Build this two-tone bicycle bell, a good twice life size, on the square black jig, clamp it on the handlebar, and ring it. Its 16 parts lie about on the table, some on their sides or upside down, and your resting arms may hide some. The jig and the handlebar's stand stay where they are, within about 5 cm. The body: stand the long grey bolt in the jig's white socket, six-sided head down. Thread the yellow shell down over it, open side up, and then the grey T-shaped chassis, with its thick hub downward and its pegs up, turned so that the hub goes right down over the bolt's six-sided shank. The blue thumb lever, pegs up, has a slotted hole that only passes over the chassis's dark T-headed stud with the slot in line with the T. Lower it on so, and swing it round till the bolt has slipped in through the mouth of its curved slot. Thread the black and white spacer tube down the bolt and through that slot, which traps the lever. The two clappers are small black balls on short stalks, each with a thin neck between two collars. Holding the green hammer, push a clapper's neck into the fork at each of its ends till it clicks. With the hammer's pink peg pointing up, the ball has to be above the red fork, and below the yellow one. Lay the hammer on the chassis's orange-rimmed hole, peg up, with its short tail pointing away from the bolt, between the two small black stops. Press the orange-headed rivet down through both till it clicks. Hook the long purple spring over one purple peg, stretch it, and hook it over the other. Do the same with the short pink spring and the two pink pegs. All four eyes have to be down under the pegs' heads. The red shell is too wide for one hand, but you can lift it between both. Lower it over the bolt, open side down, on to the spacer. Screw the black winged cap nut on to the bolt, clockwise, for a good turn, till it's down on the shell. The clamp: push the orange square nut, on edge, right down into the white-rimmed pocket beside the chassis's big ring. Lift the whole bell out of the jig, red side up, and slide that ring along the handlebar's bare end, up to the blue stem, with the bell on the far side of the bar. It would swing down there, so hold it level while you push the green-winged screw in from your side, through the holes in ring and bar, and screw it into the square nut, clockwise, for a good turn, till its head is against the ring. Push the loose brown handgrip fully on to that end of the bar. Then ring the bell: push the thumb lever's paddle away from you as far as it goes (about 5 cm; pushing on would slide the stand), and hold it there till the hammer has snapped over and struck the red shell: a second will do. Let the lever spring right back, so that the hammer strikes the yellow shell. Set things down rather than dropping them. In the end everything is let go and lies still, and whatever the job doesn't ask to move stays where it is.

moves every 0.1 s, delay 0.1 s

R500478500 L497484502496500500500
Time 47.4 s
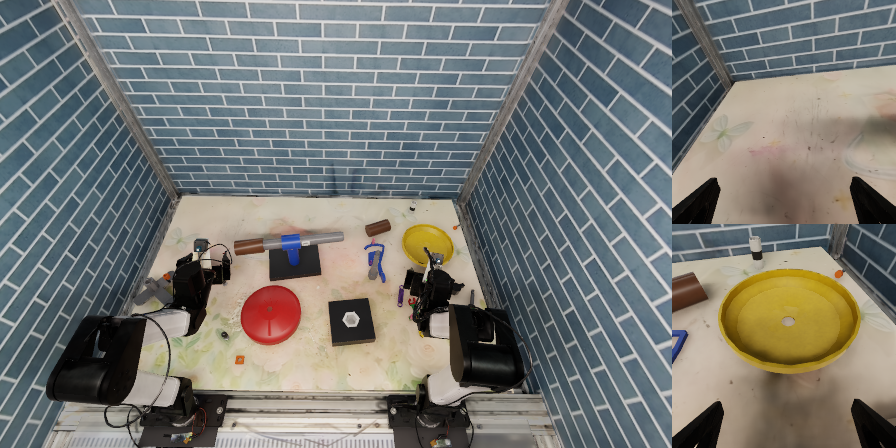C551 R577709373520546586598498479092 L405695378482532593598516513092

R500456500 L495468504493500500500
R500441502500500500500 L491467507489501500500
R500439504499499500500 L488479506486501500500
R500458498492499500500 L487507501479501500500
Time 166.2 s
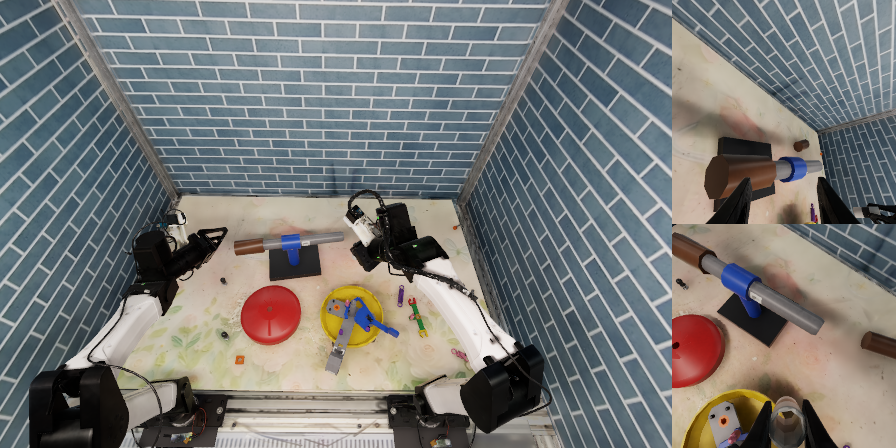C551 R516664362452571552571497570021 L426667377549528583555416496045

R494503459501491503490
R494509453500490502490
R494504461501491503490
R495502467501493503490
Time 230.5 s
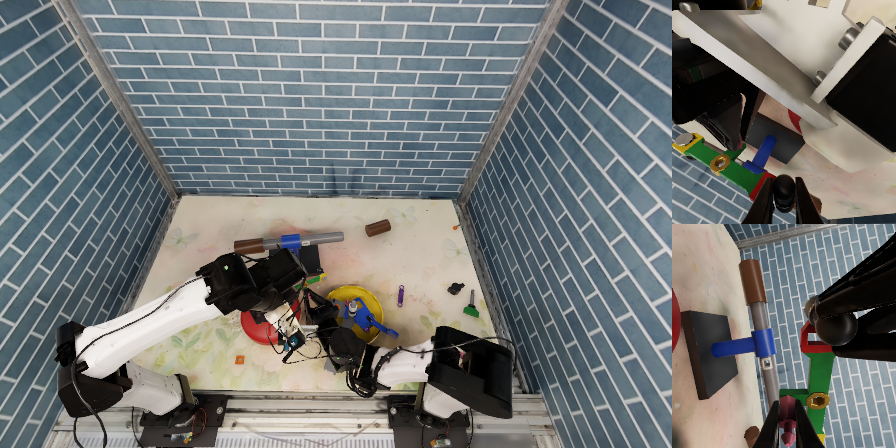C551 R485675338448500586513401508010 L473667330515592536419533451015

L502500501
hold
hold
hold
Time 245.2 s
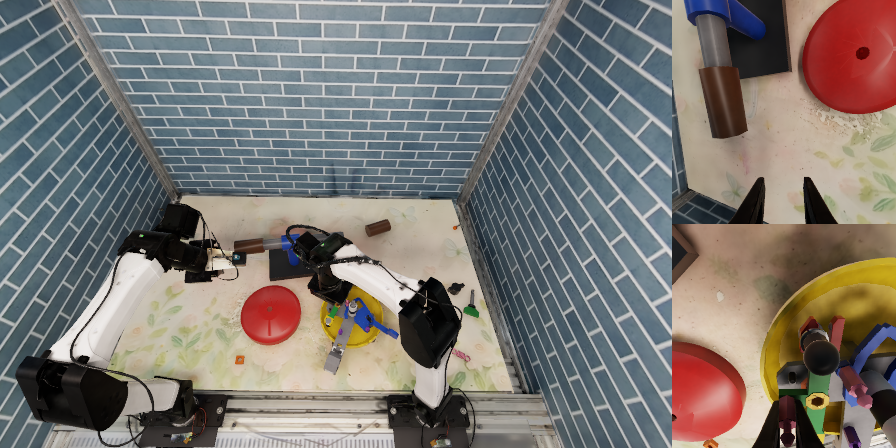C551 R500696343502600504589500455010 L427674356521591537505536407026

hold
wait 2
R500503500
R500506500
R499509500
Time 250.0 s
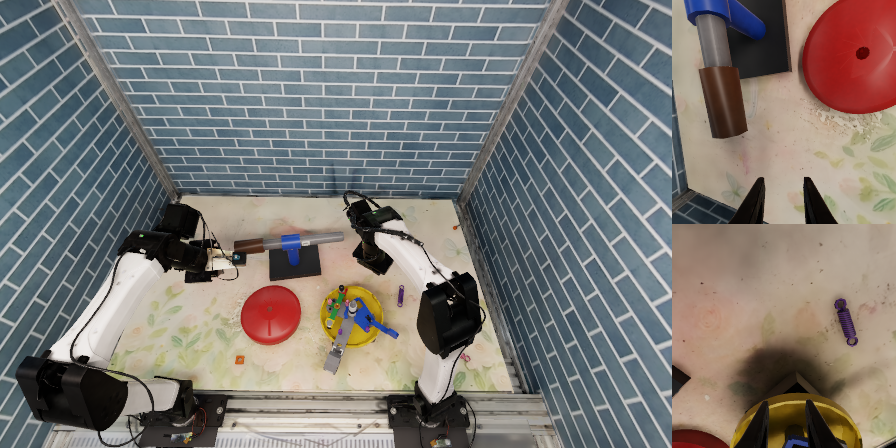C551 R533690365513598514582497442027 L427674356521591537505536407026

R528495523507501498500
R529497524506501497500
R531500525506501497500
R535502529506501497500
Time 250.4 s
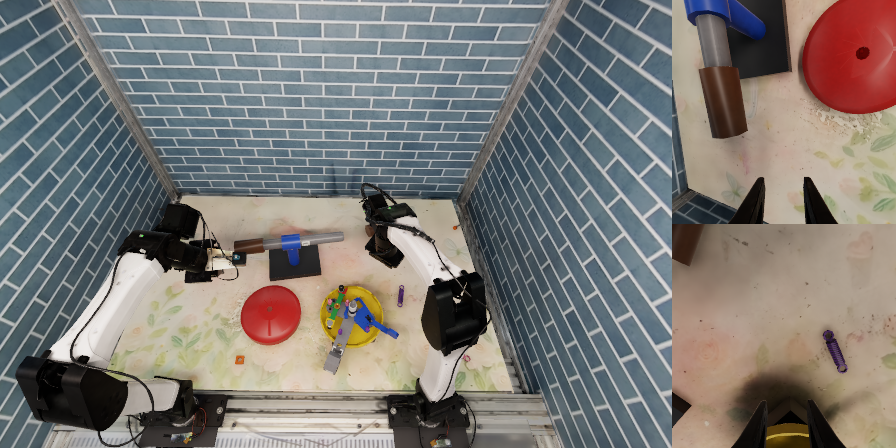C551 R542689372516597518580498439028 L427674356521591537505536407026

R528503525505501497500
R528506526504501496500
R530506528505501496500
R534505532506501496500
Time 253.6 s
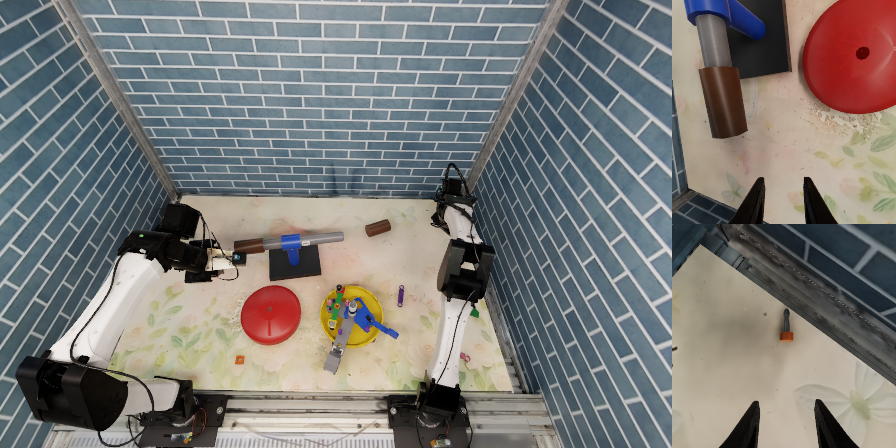C551 R607710419539585535563503422039 L427674356521591537505536407026

R516497514504500497500
R516497514505500497500
R517498513504501498500
R515498510504501498500
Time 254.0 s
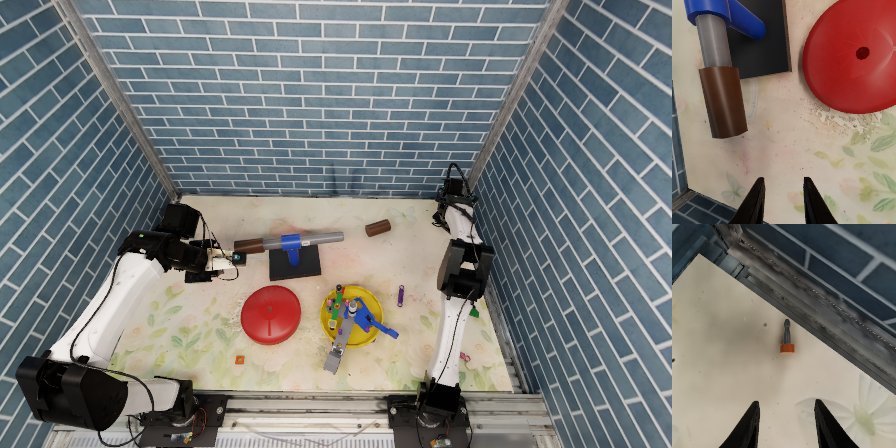C551 R609711421540584536563503422039 L427674356521591537505536407026

R513497509503500498500
R510497506502500498500
R509497506503500498500
R509497506503500498500
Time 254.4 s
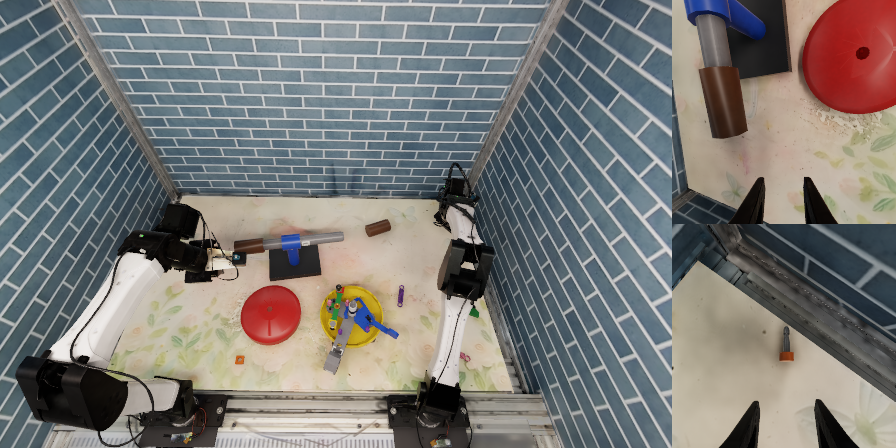C551 R610711422540584536562504422039 L427674356521591537505536407026

R509497506
R508498505
R506498505
R503498504
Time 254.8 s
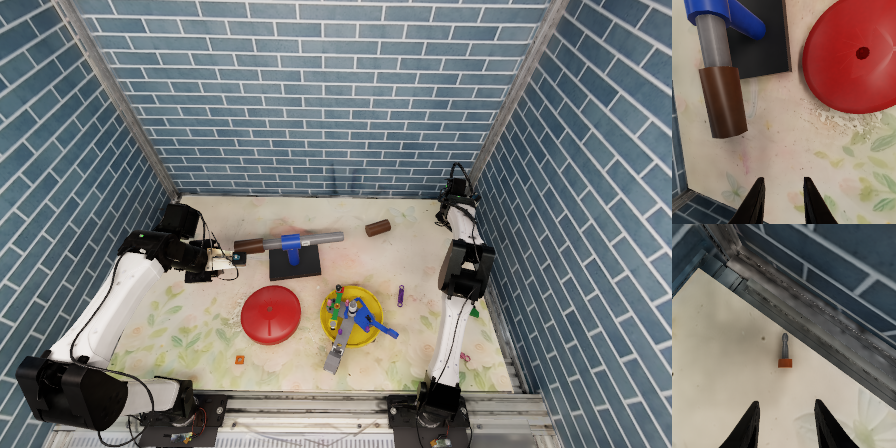C551 R612711423541583537562504422039 L427674356521591537505536407026

R500498503
R499498502
hold
hold
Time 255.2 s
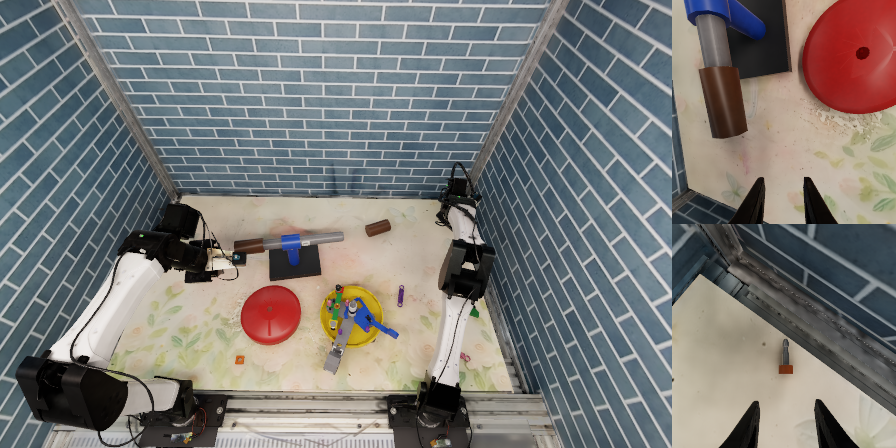C551 R612710424542582538562505422039 L427674356521591537505536407026

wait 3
R503508502501501501500
R505514505503501501500
R506518507504501501500
R506521506504501501500
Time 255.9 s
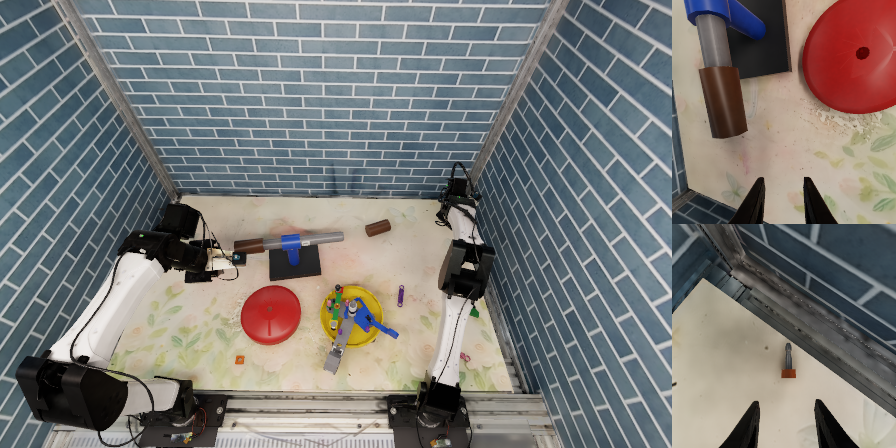C551 R613711425542581540562506422039 L427674356521591537505536407026

R505521504503501502500
R502519502
R501516502
R500516502
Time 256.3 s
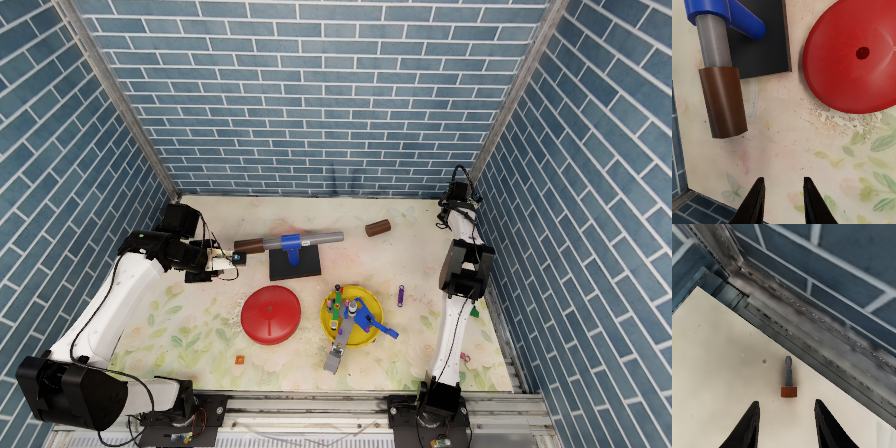C551 R615714427544579542561508422039 L427674356521591537505536407026

R501517502
R502517503
R501512503
R500504504
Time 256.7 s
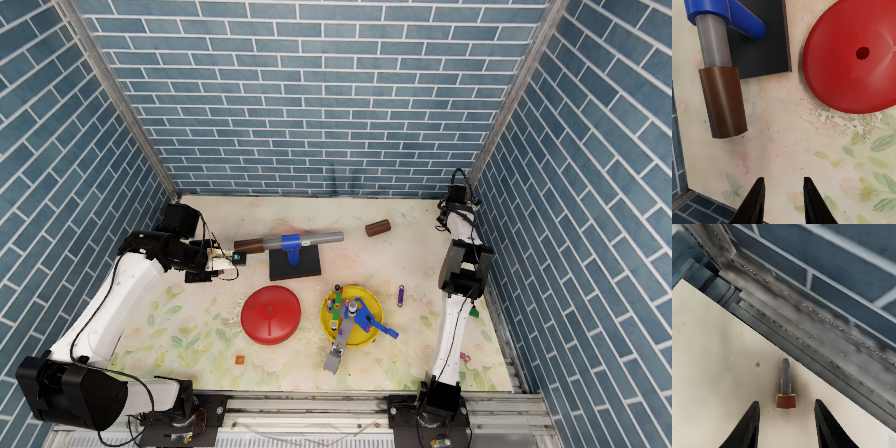C551 R616720427544580541561507421039 L427674356521591537505536407026

R499500503502500502500
R498499503503500502500
R498500502
R498501502
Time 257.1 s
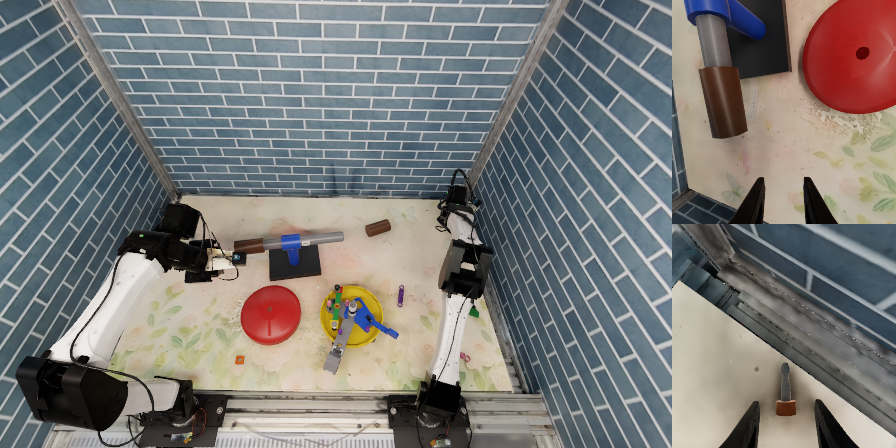C551 R616719427544580542561508421039 L427674356521591537505536407026

R498502500
R498502499
R499502498
R499502498
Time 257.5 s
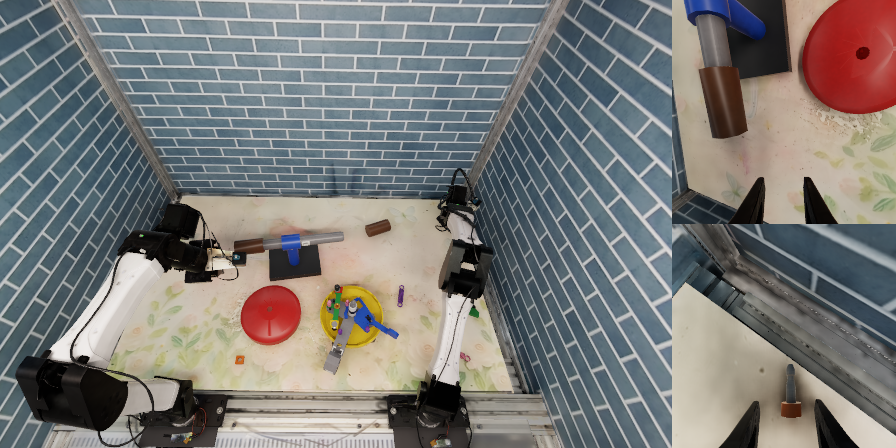C551 R616720428543580543561510421039 L427674356521591537505536407026

hold
R500498499
R500498499
R500498499
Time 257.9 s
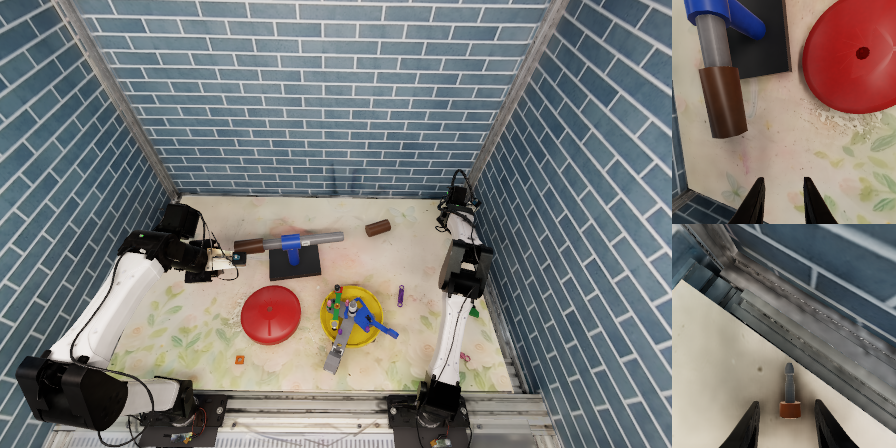C551 R616720428542580543561510421039 L427674356521591537505536407026

R500498499
R500498499
R500499499
R499498499
R500499499
R500499499
hold
R499498499
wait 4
R500499499499500500462
R500499499499500500462
R500498501500500500484
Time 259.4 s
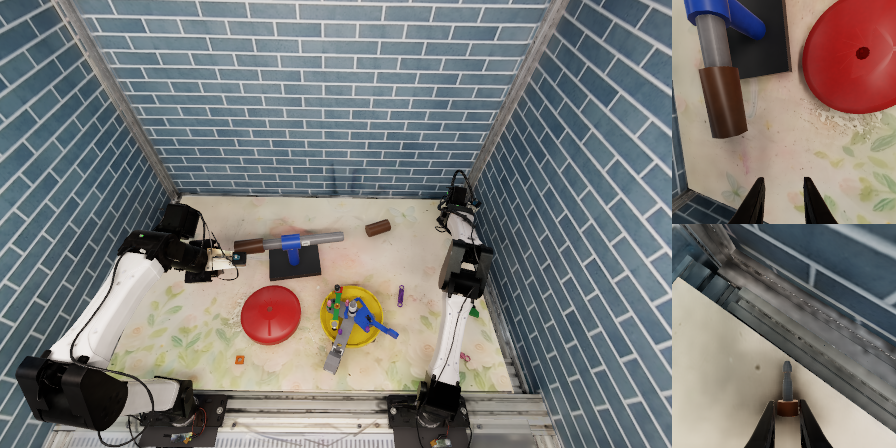C551 R616721427542580542561509421013 L427674356521591537505536407026

R500498501500499500488
R500498501500499500488
R500498501501500500488
R500488501
R500479501
R500469501
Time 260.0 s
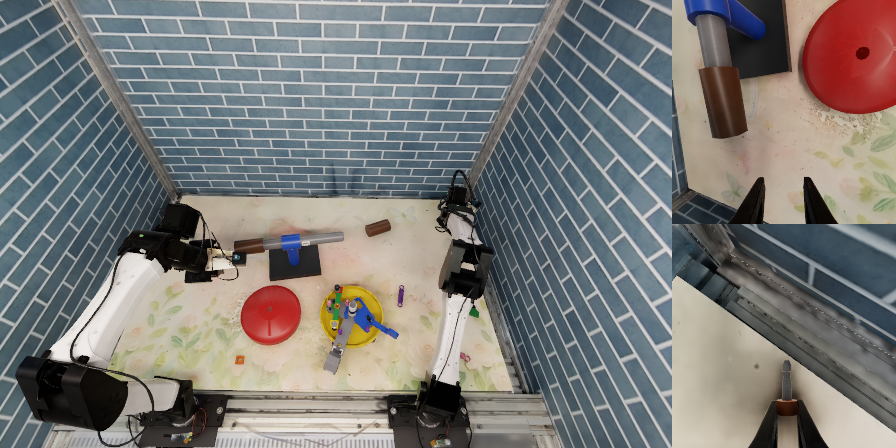C551 R616720427542581541561509421013 L427674356521591537505536407026

R501462504
R501466505504499499490
R501474505504500499490
R501484504503500499490
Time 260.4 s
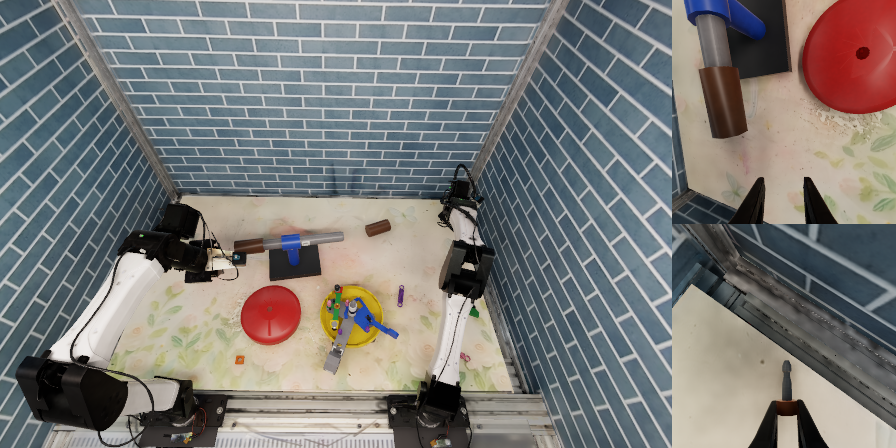C551 R616714426541582540561508421013 L427674356521591537505536407026

R502488505503500499490
R502490506504500499490
R502490507504500498490
R502491507504500498490
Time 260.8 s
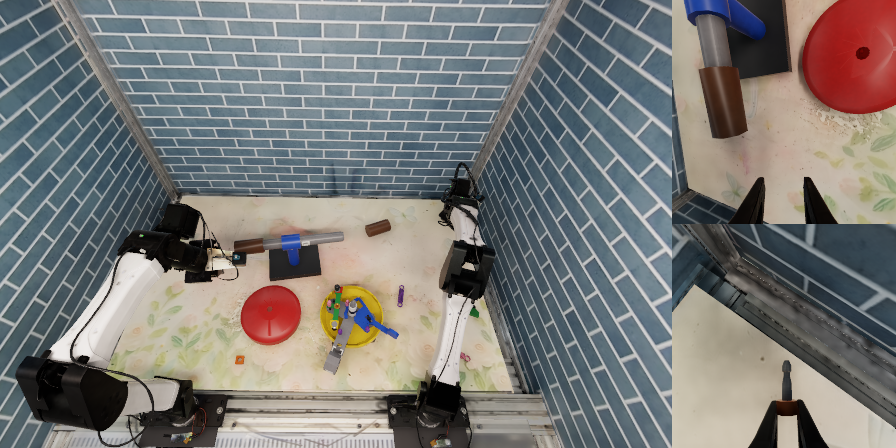C551 R615713426541582540561508421013 L427674356521591537505536407026

R502491507504500498490
R502491506504500499490
R502493505503500499490
R501494503
R501496502
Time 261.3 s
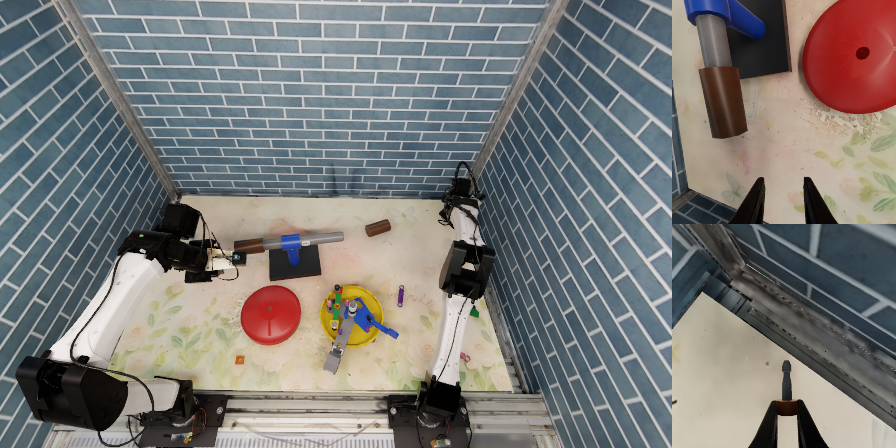C551 R616711427542581542561509421013 L427674356521591537505536407026

R500498500
hold
hold
hold
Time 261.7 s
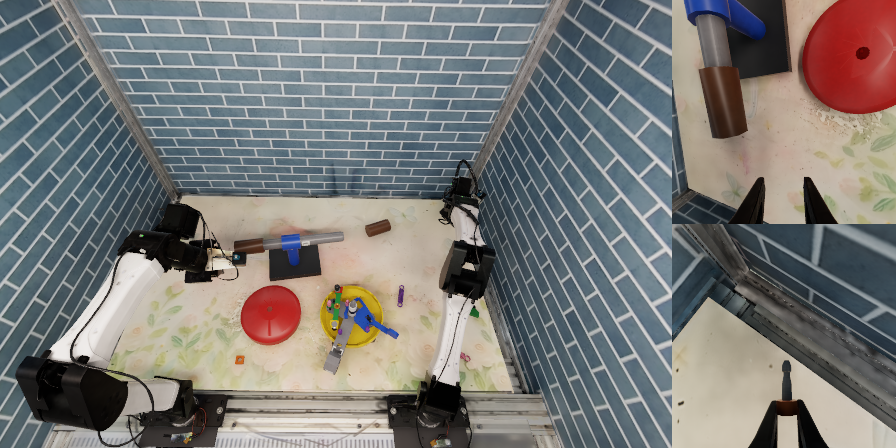C551 R616710428542580543561510421013 L427674356521591537505536407026

R500502499
R500503499
R500503499
R489498490501494500490 L505498499498496496500
R477493481503488499490 L510497498496491492500
R472490478504485499490 L513495497495489489500
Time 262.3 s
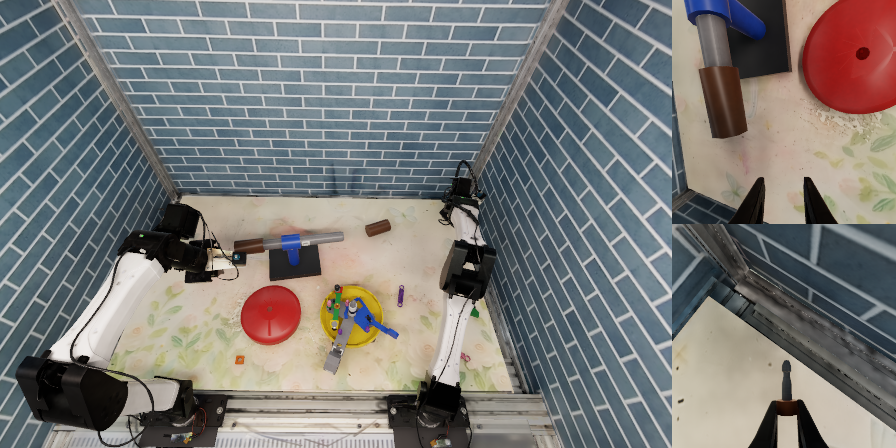C551 R615711425541581542562509422013 L427674356521591536506536407026

R471479486509482498490 L516494497493487487500
R466478493512480498490 L517493497492485485500
R464488491509480499490 L517493497492486485500
R461490490508479499490 L517493496491485485500
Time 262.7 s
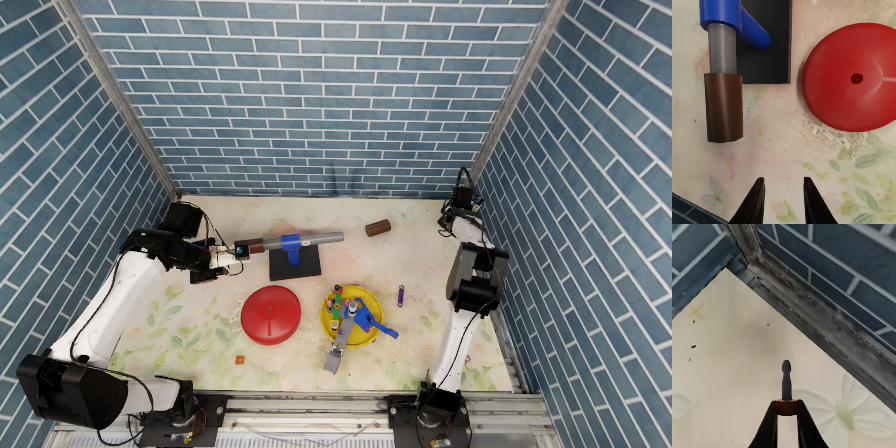C551 R608704415536578552572512432013 L431673355526590534520530407026

R461490488508478499490 L518492496491485485500
R463492487507479499490 L518493497491485486500
R462490486508479498490 L518493496490485485500
R460488486509478498490 L518493496489484485500
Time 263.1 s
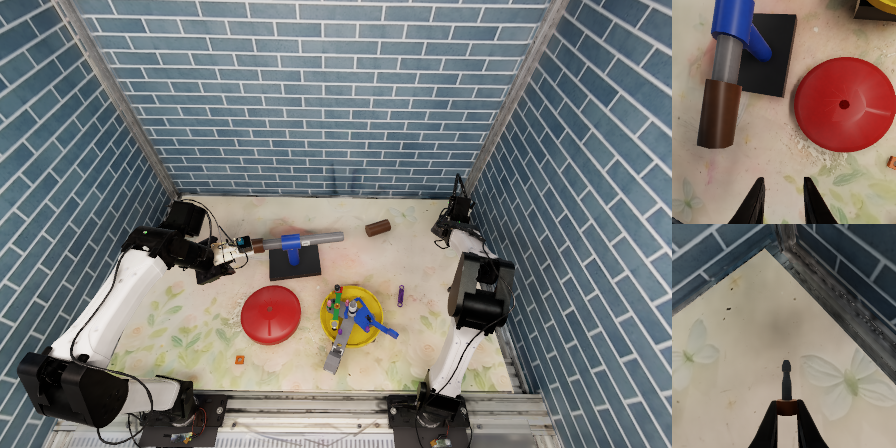C551 R598700409527574562583515446013 L435671354532589531535520408026

R462492485507479498490 L517493497490486486500
R461491485508479498490 L518492497489486486500
R460490484508478498490 L518492496488485486500
R462494483507479498490 L517492497489486487500
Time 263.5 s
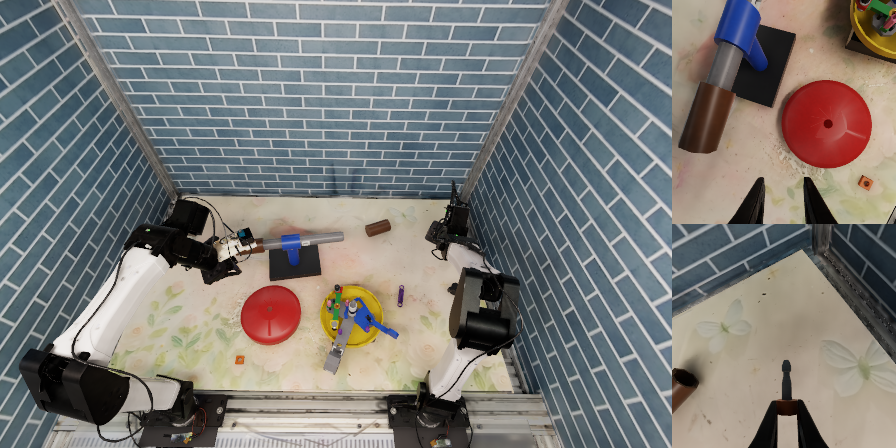C551 R589695402517568572591517462013 L439670353538588528548507413026

R460492483507479498490 L518492496488486487500
R459491482508478498490 L518491496487485486500
R461494482507480499490 L517492497488487487500
R460493481507479498490 L517492496487486487500
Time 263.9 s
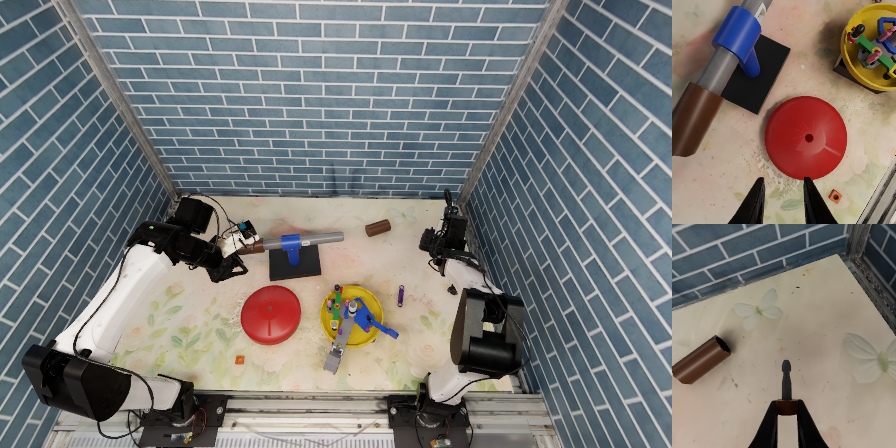C551 R579690395506562579597517480013 L443669352544586524559492420026

R459493480508478498490 L518492496486486487500
R462495480507479498490 L517492496487487488500
R461495479507479498490 L518492496486487488500
R459493478508479498490 L518491496485486488500
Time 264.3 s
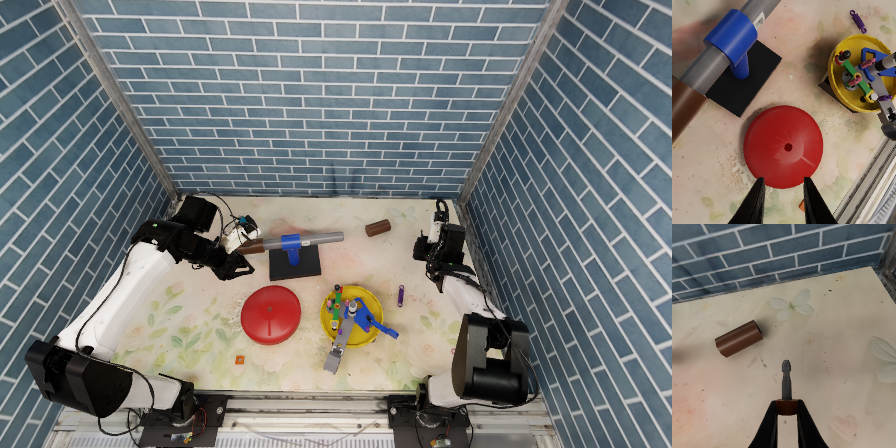C551 R569686388493555583599515498013 L448667351550584520567477429026

R461496479507480498490 L517491497486488489500
R460495478507479498490 L517491497485487489500
R460494477508479498490 L517492496484487489500
R462497478507480498490 L516492496485488490500
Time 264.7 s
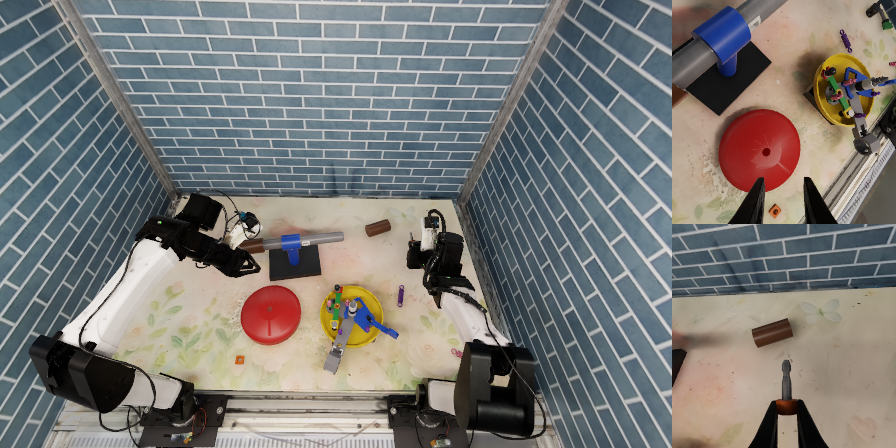C551 R560681381481547586598512515013 L452666350555582516572463441026

R461496476508480498490 L517492496484488490500
R461495476508479498490 L517491496483488490500
R463498477507481498490 L516492496485489491500
R462496476508480498490 L516492496484488491500
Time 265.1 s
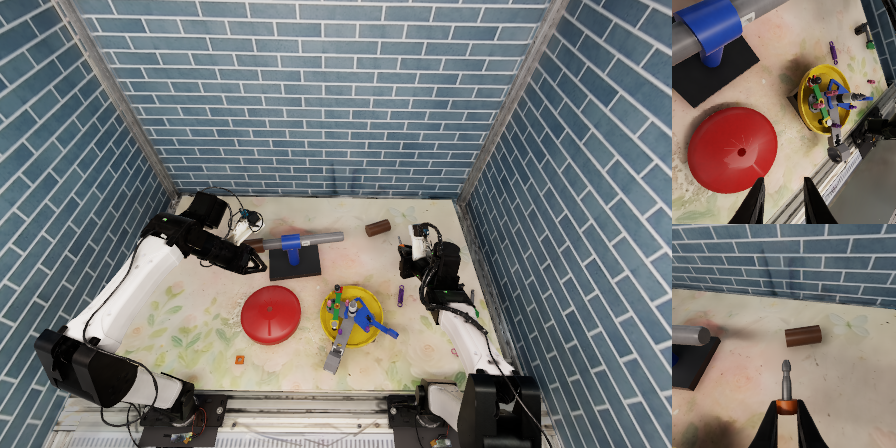C551 R550676374468540586594507532013 L457664348560579511574450456026

R460496474508480497490 L517492496482488491500
R464498476507481498490 L516492497484489491500
R463497475508481498490 L517492497483489491500
R463497475509481498490 L517491496482488492500
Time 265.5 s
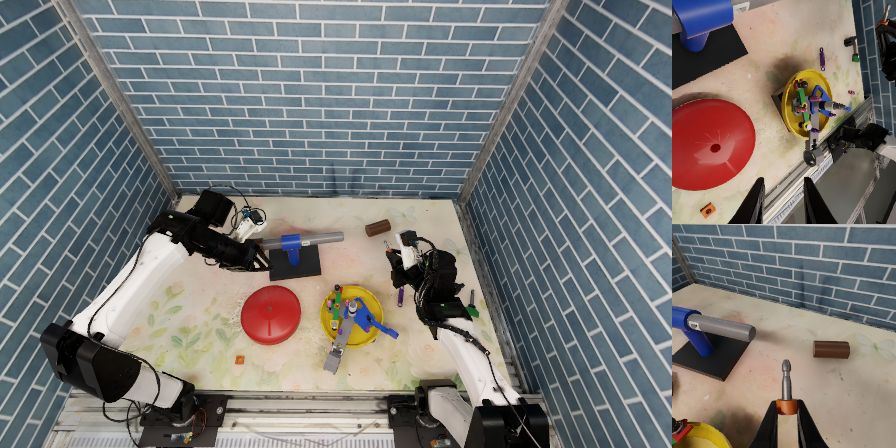C551 R540671367455532583588500547013 L461663347565576506574439472026

R465499476507482497490 L516491497483490492500
R464497475509482497490 L516491497482489492500
R464496474509482498490 L516492496481489493500
R466500475508483498490 L515492496482490493500
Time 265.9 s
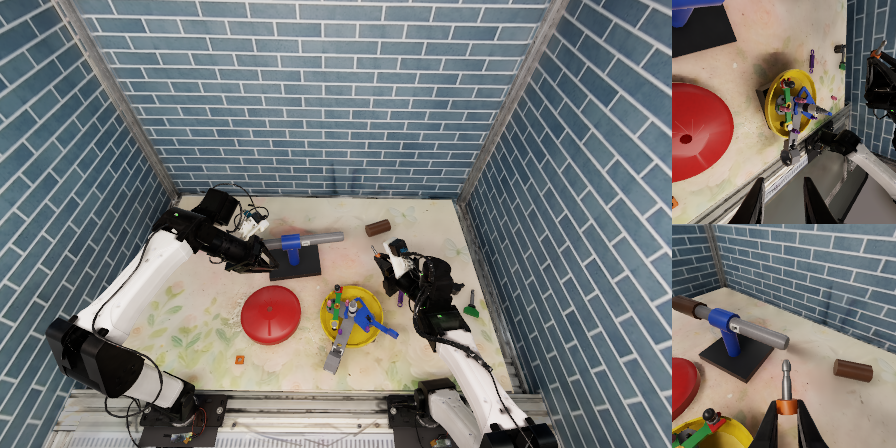C551 R530667360443524578579492560013 L465661346569573501572432489026

R466498475509483498490 L516491496481490493500
R465496475510483498490 L516491496480490494500
R467498476509484498490 L515492496482491494500
R467496475510484498490 L516492496481491494500
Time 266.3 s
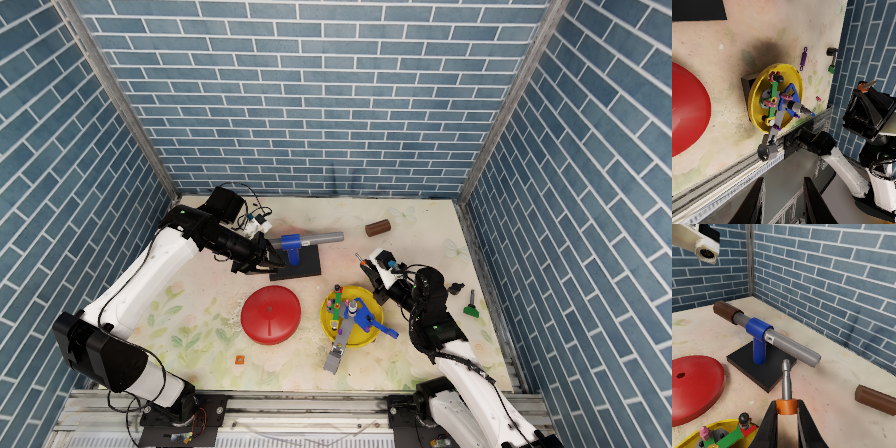C551 R519662351430515570568483572013 L470659345573569496569428510026

R467496475510484498490 L516492495479491495500
R469498477509485498490 L515492497481492495500
R469497477510486498490 L516492496480492495500
R468496476511486498490 L515493495479491496500
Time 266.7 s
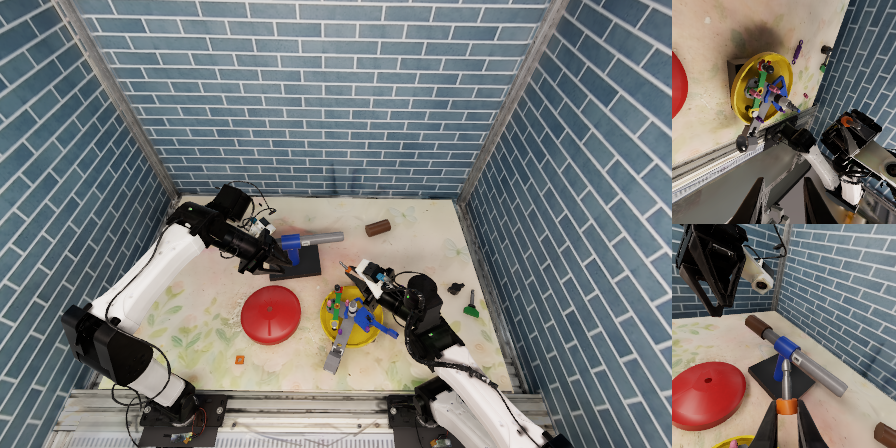C551 R511658344421509561558475578013 L474657344575565491565428525026

R470496477511487498490 L515492495480492496500
R481501487507492498490 L516491495478491496500
R491507497504497498490 L518491495475490496500
R496510502 L520490495472490497500
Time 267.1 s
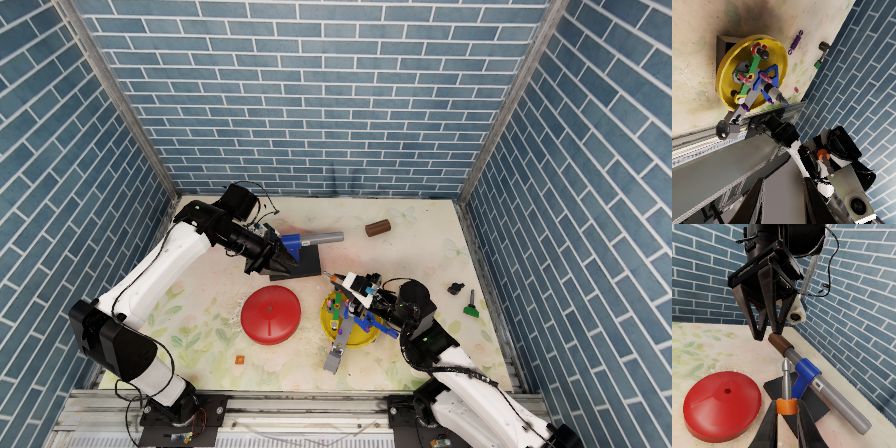C551 R503655337414503551547466582013 L478656343578561486560433542026

R497512502 L521490495470490497500
R496514501 L520490495470490497500
R496514501498499498490 L518491494472491498500
R496514501498499498490 L515491495476493498500
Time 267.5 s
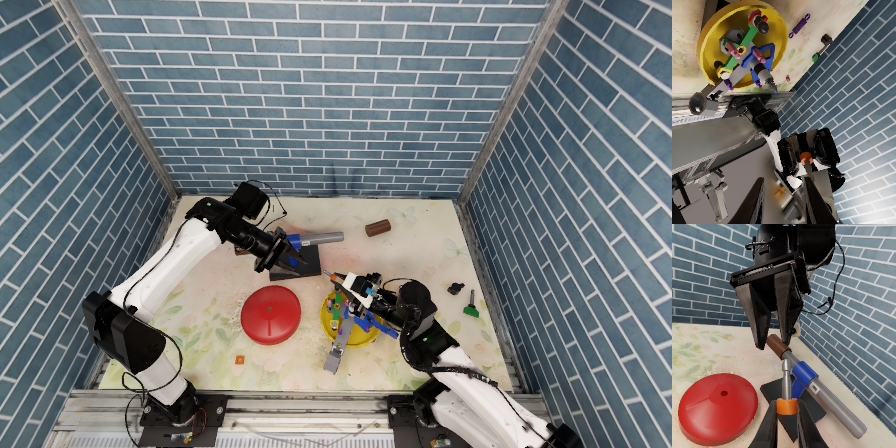C551 R503654337414502551547464581013 L485653341581554477554447566026

R496514501498499498490 L513491496480495498500
R497513501498499498490 L511492496482495499500
R498508501 L510493496483496499500
R499502500 L510493496483496499500
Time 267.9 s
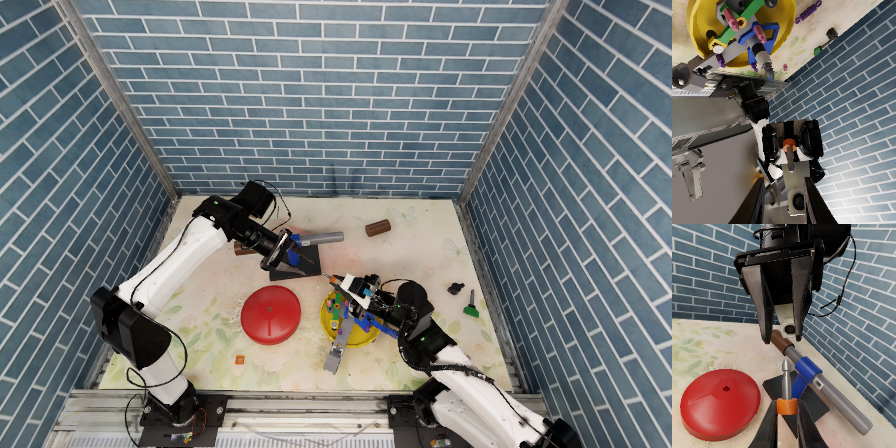C551 R502657338414504551546465581013 L488651340582550474550456574026

L509494497485497499500
L506497498489498500500
L504498498492499500500
L503499498494499499500
